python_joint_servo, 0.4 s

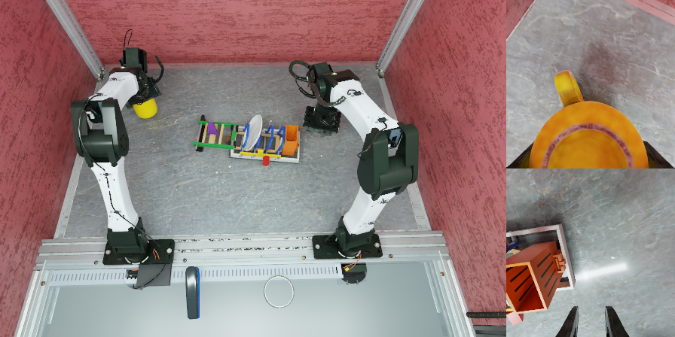R joints 13 98 82 -68 3 28, 327 -235 131, 10 -3 -99, -27 -96 0, 26. L joints 1 124 99 -35 -16 -26, 530 356 81, 46 29 -84, 51 -86 -2, 81. Camera -195 -17 917, 46 -2 -89, -3 -100 0
right.servo_j([0.233, 1.707, 1.432, -1.190, 0.045, 0.497])
right.gripper.move(0.026)
left.servo_j([0.009, 2.169, 1.724, -0.614, -0.281, -0.447])
left.gripper.move(0.081)

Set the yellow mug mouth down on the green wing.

left.servo_j([0.009, 2.157, 1.745, -0.610, -0.288, -0.444])
left.gripper.move(0.040)
